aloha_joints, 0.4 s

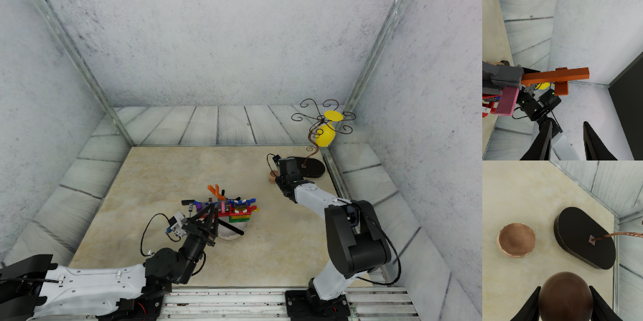R joints 12 98 57 -4 22 -23, 448 -275 109, 72 -24 -65, 20 -82 53, 47. L joints -75 71 24 58 -51 -95, 209 28 266, 91 -40 12, -1 26 97, 28. Camera -55 -55 792, 66 -1 -75, -1 -100 0
[-1.305, 1.244, 0.412, 1.014, -0.892, -1.665, 0.29, 0.206, 1.713, 0.998, -0.067, 0.390, -0.409, 0.48]

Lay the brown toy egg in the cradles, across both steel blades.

[-1.306, 1.234, 0.385, 1.022, -0.903, -1.656, 0.29, 0.189, 1.710, 1.031, -0.462, 0.517, -0.922, 0.44]
